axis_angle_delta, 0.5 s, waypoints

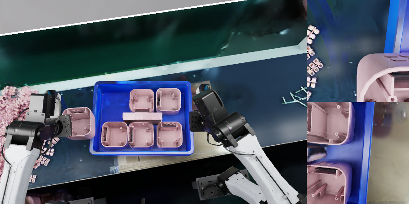R 238 -221 203, 37 11 -92, -10 -98 -15, 17. L 291 233 207, 30 -7 -95, -8 -100 5, 3. Camera 45 -34 1051, 31 -5 -95, -17 -99 0

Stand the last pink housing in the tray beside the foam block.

right position: 2.0 -3.1 3.5; rotation: 0.59 -0.24 0.77 7.2; gripper: 5.7
left position: 5.4 -6.0 1.4; rotation: -0.28 -0.76 -0.59 3.1; gripper: 0.0
